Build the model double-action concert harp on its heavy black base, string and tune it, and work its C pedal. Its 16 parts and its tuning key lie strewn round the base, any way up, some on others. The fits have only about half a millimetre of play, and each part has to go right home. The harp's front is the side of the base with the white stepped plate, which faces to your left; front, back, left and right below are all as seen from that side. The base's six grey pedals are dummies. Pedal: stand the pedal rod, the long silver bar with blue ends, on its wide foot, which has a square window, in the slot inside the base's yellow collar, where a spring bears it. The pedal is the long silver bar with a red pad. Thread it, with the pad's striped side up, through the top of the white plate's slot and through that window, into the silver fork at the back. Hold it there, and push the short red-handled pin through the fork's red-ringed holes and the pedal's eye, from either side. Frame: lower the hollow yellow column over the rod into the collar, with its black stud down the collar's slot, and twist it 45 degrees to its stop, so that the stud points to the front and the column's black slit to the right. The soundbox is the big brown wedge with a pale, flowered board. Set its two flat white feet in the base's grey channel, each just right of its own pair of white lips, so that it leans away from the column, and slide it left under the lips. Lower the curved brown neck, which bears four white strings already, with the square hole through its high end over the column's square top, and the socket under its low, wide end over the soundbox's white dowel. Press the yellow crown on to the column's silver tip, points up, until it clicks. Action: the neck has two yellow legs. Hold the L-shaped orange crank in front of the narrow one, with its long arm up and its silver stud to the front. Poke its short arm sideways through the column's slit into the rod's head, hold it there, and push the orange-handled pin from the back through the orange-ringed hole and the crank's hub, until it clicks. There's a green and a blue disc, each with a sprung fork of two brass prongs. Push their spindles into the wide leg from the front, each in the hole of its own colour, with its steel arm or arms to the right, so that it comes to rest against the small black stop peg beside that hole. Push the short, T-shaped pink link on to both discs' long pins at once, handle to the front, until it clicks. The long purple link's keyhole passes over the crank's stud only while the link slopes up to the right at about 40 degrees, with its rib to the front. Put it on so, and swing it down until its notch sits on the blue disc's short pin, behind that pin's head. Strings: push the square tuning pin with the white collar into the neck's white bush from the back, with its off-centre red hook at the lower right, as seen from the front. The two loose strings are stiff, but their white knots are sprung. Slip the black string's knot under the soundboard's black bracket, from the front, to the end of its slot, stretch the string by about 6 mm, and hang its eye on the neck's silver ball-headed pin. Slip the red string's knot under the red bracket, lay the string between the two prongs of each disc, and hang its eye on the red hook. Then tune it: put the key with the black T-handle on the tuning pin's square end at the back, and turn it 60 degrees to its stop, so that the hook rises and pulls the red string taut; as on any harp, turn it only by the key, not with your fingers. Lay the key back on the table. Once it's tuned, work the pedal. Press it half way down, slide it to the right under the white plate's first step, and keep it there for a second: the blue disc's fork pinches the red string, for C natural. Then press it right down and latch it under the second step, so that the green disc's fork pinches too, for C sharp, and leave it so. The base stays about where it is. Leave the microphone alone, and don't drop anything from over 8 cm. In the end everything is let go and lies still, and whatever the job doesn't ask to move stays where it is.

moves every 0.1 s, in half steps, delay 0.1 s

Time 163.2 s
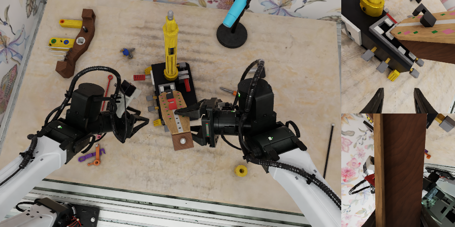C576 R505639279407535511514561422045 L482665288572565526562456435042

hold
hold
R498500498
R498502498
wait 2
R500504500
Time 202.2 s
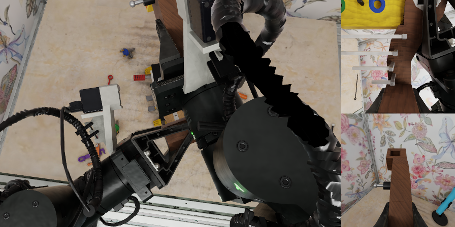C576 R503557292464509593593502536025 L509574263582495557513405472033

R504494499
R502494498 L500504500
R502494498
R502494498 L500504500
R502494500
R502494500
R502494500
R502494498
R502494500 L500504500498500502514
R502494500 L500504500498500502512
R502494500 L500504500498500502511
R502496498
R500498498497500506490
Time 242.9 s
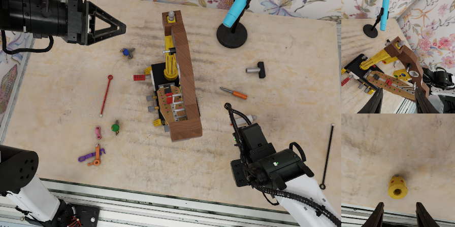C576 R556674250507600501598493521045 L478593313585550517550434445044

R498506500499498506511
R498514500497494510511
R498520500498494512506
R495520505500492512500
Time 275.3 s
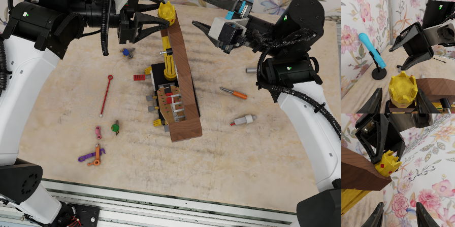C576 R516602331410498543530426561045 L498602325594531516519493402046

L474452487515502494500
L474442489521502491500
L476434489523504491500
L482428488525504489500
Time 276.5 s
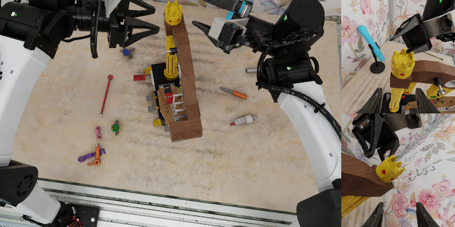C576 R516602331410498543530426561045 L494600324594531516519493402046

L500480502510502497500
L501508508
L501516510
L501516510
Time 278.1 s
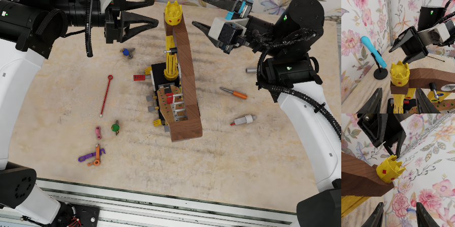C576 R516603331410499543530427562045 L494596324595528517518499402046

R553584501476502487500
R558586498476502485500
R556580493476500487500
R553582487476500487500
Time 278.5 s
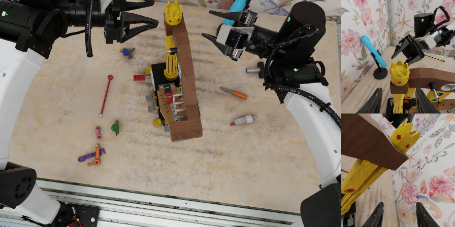C576 R524615331411510544527434570045 L494596323595528517518499402046

R550586483474498489500
R536562485483498492500
R538560483481498494492
R542568480479498495492
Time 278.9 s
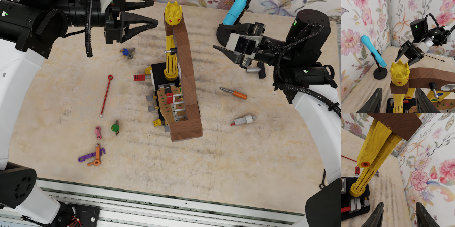C576 R531626330412519544525441576043 L494596324595528517518499402046

R549580477473500495495
R542564480479500497500
R542566478475500497500
R541570476474498499500
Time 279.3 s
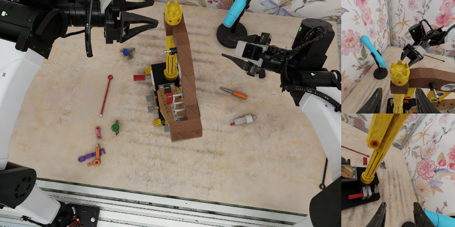C576 R538634328414526544526448582038 L494596324595528517518499402046

R551582471468500500500
R537570475474498501500
R543572472472500502500
R542568468474498501500
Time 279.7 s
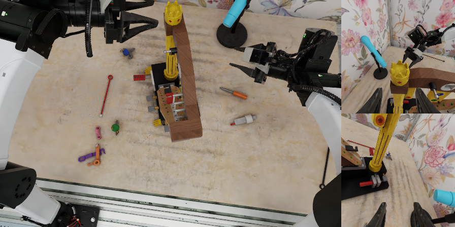C576 R545644326416533543527458587038 L494596324595528517518499402046

R550576463472500502500
R534564469476498501500
R538564467476500503500
R540564464476498503500
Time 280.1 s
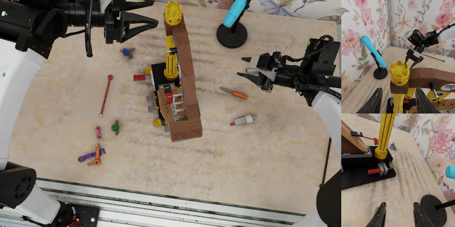C576 R552653323417539541529468590038 L494596324595528517518499402046

R549572461472500504500
R536560465476498505500
R540558464478500505500
R542554464480500505500
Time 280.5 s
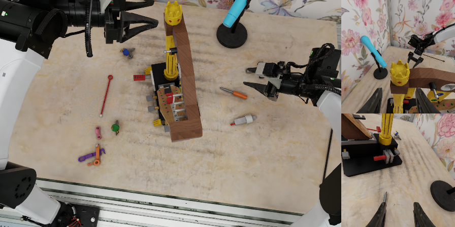C576 R560662319418543538531477592038 L494596324595528517518499402046

R547560461479502507500
R532552466481500507500
R532548468481502507500
R526540468483502506500
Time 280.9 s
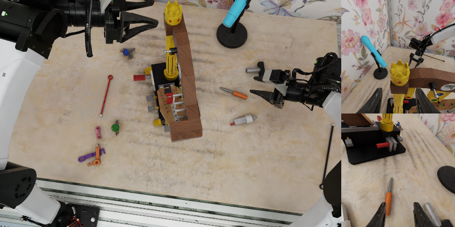C576 R567670315419546536533485593038 L494596324595528517518499402046

R524542469483502506500
R522542469483502506500
R518536471485502506500
R515532474485502506500
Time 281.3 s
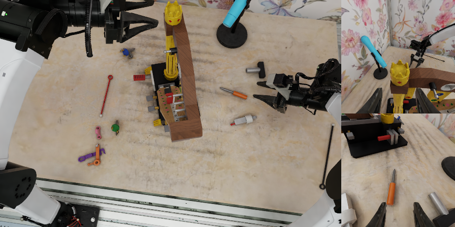C576 R570675313419547535535490593038 L494596324595528517518499402046

R511528476487502506500
R509528479487502506500
R509528479486502504500
R509526479486504504500
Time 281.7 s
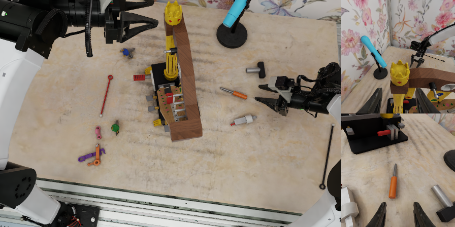C576 R572678312419547535536493593038 L494596324595528517518499402046

R509526477487504506500
R507522479487502506500
R506516487491502505500
R504512487491502505500
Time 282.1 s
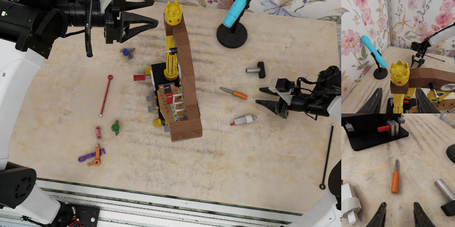C576 R573680310420548535537496593037 L494596324595528517518499402046

R503508490493500505500
R503508490493500505500
R503508490493500505500
R501504492495500505500
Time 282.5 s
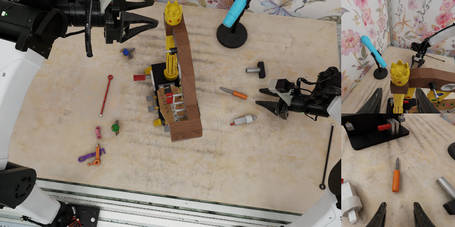C576 R573681309419549534538498593037 L494596324595528517518499402046

R499498496
R500494500
R498494502
R498496502
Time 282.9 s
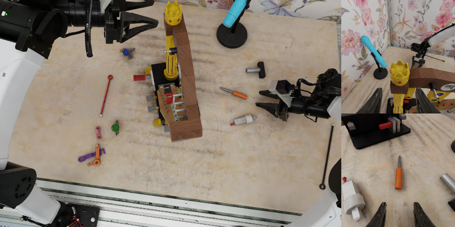C576 R574682308419549533538500593037 L494596324595528517518499402046

hold
hold
R484502502499502496500
R470508504497504492500
R465514507496506488500
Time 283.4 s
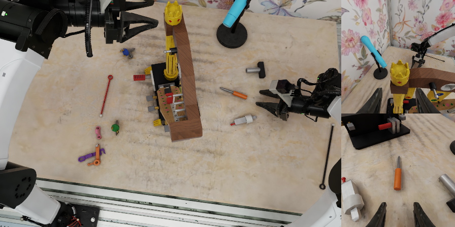C576 R573682308419548533538500592037 L494596324595528517518499402046

R463506511498506486500
R471496522504506485500
R481492525506506487500
R491492521507506489500
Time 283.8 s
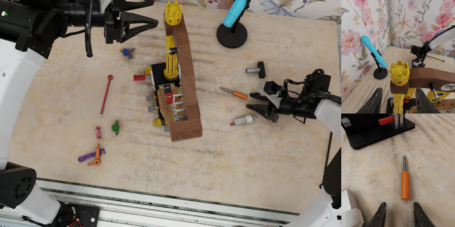C576 R567686308420551532539503592037 L494596324595528517518499402046

R492494517505504491500
R490496513505504491500
R487498512503502494500
R483500512503502494500
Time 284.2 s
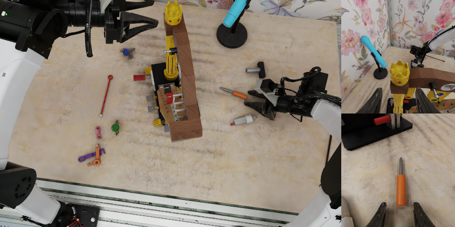C576 R565687310421552533540502592037 L494596324595528517518499402046

R483502512503502494500
R485504512503502494500
R491504507501502494500
R495504505501504494500
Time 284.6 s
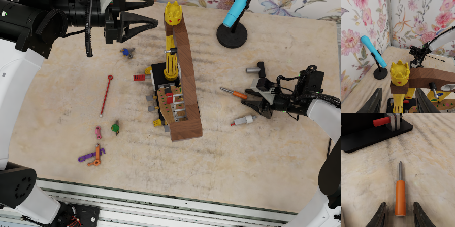C576 R563687312421552533539501592037 L494596324595528517518499402046

R498504502499504494500
R498504500499502494500
R498502502501502494500
R498502502501502494500
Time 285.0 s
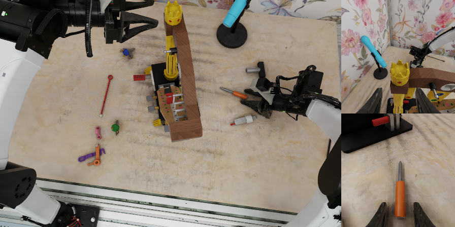C576 R563687312422552534540501592037 L494596324595528517518499402046

hold
hold
hold
hold
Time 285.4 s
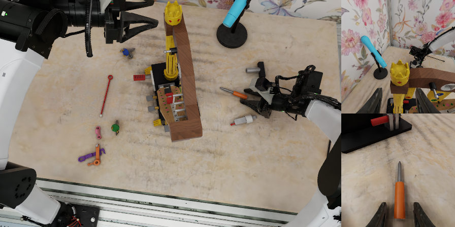C576 R563687312422553535541500591037 L494596324595528517518499402046

hold
hold
hold
hold
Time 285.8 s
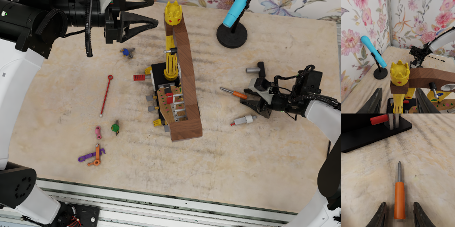C576 R563687312423554535541499591037 L494596324595528517518499402046

R502500500500500500463
R502500500500500500463
R500500500500500500485
R500500500500500500488
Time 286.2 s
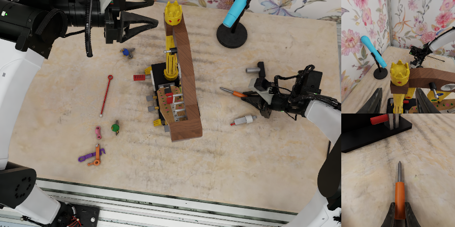C576 R563687312423554535541499591013 L494596324595528517518499402046

R500500500500500500488
R502500500500500500488
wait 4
R500484500 L493510493494494503500
R500468500 L486522486489490508500
R500454500 L474542473480482515500
R500444500 L465556464472476520500
R499446506 L456572457465470523500
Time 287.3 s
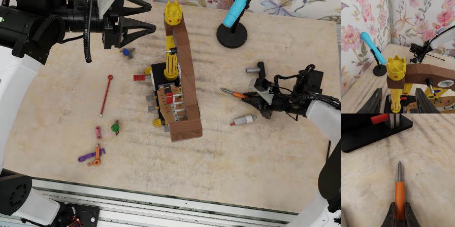C576 R563686311424556533541501591013 L492598321593531519521496402046

R497454510506498503490 L454582456461468525500
R498464512507498505490 L464568470468474520500
R497470510507498505490 L462570471469474522500
R498470512509498505490 L461578467469474524500
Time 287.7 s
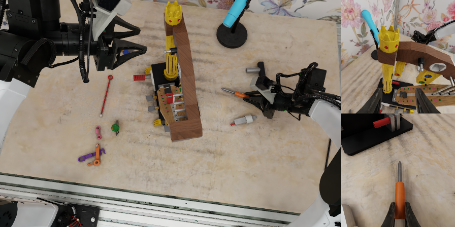C576 R563684310425557533541503591013 L486606314587543525533487407046

R498470514509498505490 L463578465469476522500
R498472512509498505490 L460576457471476524484
R497476508507498505490 L459578453473474526484
R496484503505498505490 L461578453473476526491
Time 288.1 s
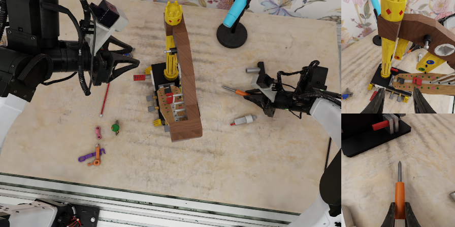C576 R564682312425556534541501591013 L481614308579554528544481412035

R496490501 L459578449473476528500
R498496500 L459580449476476529500
L460584445476478531500
L462584439476480533500
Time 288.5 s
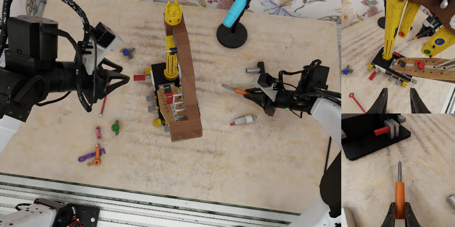C576 R563680312423554534541500591013 L474623301569565531556479420031

L459582437478480533500
L457584435478480533500
L455586433480480535500
L455584433483480537500
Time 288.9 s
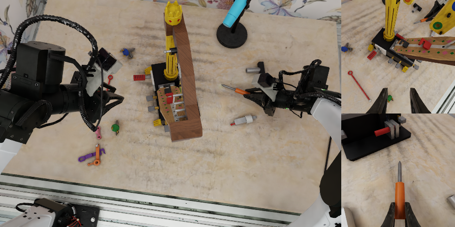C576 R563680312423554534540500591013 L469633291555577531566482427031

L455586431483482537500
L453584432483482537500
L449584432485484538500
L447584432485484538500
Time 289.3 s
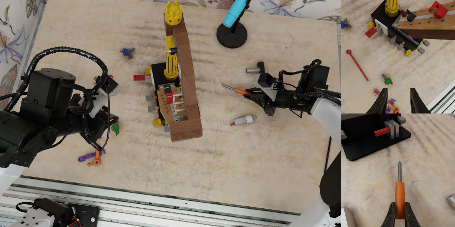C576 R563680312423554534540500591013 L464642282543585530572488431031

L444582431487486538500
L444580431487486538500
L444580431489488538500
L443580433489490538500
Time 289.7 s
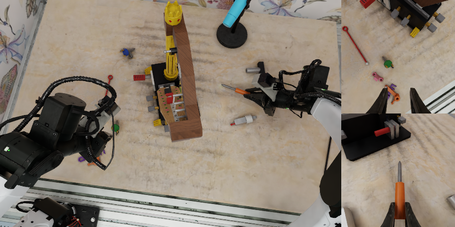C576 R563680312423554534540500591013 L458652272529591528575496434031

L439580433489492540500
L439576435491492538500
L452556454492494531500
L454550460492494527500
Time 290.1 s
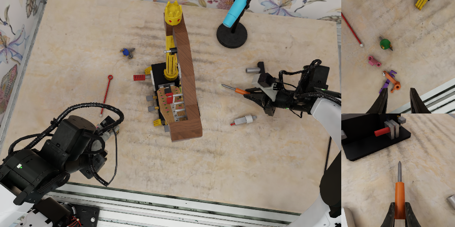C576 R563680312423554534540500591013 L453662263516595526576505435031

L459548465493496525500
L458552459491498525500
L461546461491498523500
L466536470493498521500
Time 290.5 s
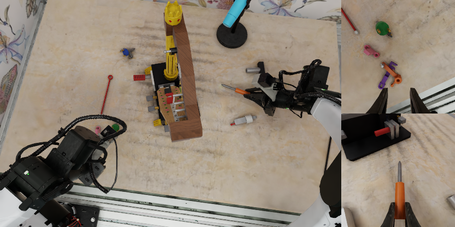C576 R563680312423554534540500591013 L449667259509597524575509434031

L468534474492498519500
L470532474492498517500
L470532474490498517500
L473532475492498517500
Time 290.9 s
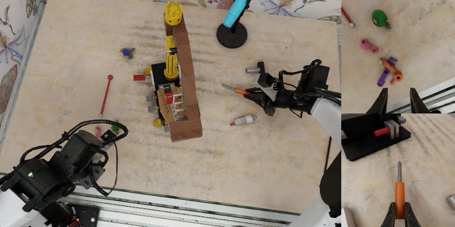C576 R563680312423554534540500591013 L447670257505597523574511434031

L473532475490498517500
L470532474490498517500
L473526479492498515500
L475524481494498515500
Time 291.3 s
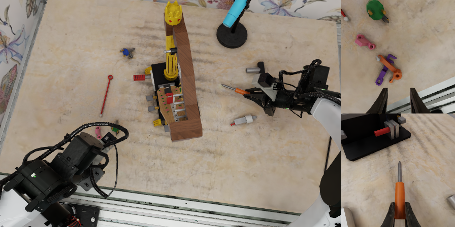C576 R563680312423554534540500591013 L446672255503598521574511434031

L478520483494498513500
L478520485494498513500
L480518485494498513500
L480518485494498513500
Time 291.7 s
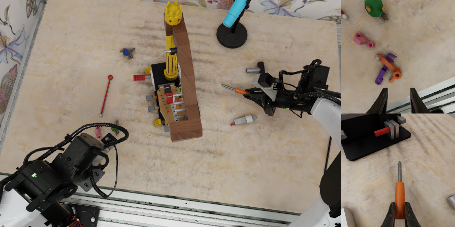C576 R563680312423554534540500591013 L445673255502598520574512434031

L482516486495498511500
L487510490495498509500
L491504493497498506500
L496502497
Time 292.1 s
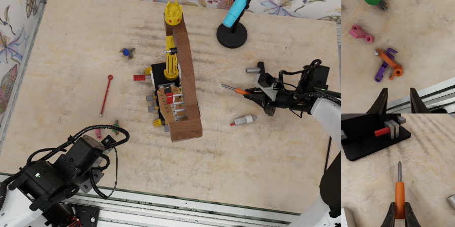C576 R563680312423554534540500591013 L444674253498598518574514434031

hold
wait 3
L501512506
L501524510496502501500
L502534514
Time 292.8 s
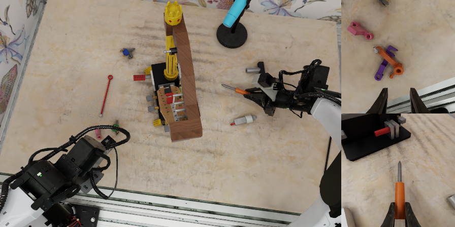C576 R563680312423554534540500591013 L443675253496598517574514434031

L504536518496504499500
L504534518
L508528517501504494500
L510518515503504492500
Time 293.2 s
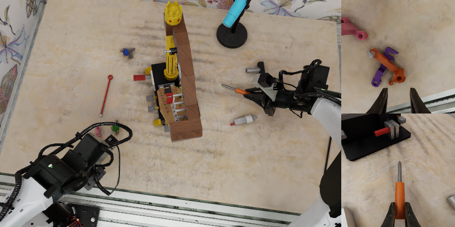C576 R563680312423554534540500591013 L442681254493599514573514434031

L512516513503504492500
L510516511501502494500
L507518507501502494500
L507520507
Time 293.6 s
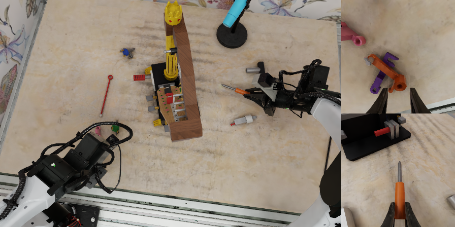C576 R563680312423554534540500591013 L442683255494599515573514433031

L507520507501502494500
L507516509501502494500
L507510507
L507506507
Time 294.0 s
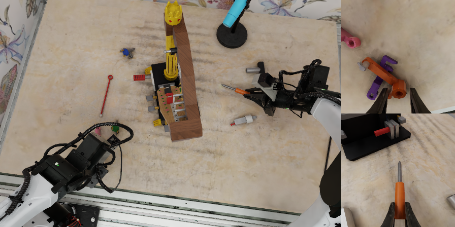C576 R563680312423554534540500591013 L442686255494599515573514433031

L507504505
L504504503
L504504501
L504504501
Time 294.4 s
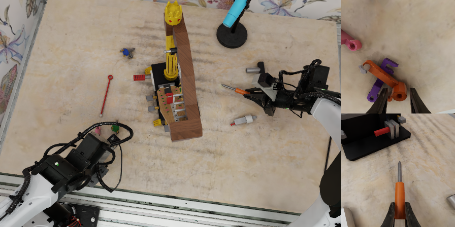C576 R563680312423554534540500591013 L443686256495599516573514433031

L504502501
hold
hold
hold
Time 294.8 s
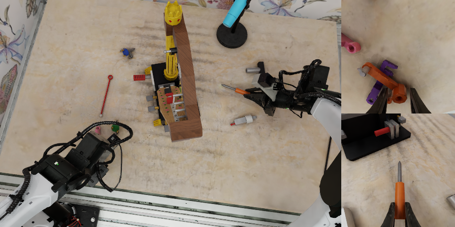C576 R563680312423554534540500591013 L443687256497599516573513433031

hold
hold
L498500500498500500469
L498500498498500500469
L500500498498500500481
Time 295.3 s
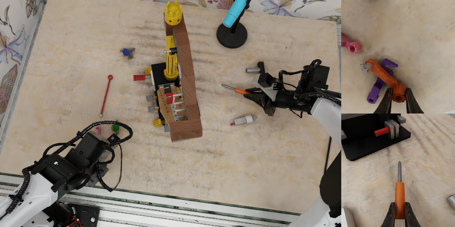C576 R563680312423554534540500591013 L443686256497599516573513433020

L499500496498500500481
L500500498498500500481
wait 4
R491486505508496499490 L499480496
R483472510516490500490 L501462496
R472450518530482500490 L511440505501502496490
R461430525542476500490 L521424519509502491490
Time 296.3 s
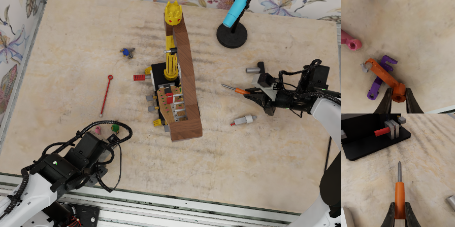C576 R563679313423554534539498592013 L443684256496599514573513432020

R453416526549472502490 L535426536514506482490
R451408525553472501490 L543436547515508474490
R460418519545476502490 L538454541513508476490
R460414519547476504490 L545454551518514471490
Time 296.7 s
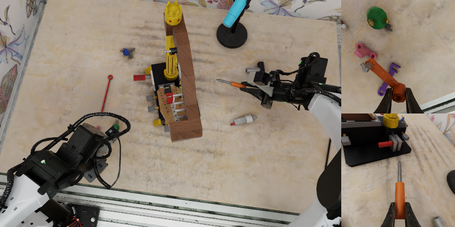C576 R557672316420549534529481594013 L447675261505598520573510432020

R458408520551474503490 L556452559524522469490
R454402520555472503490 L564444572531528464490
R450394519559470504490 L571440579535532461490
R452394516561470504490 L571438579537536463490
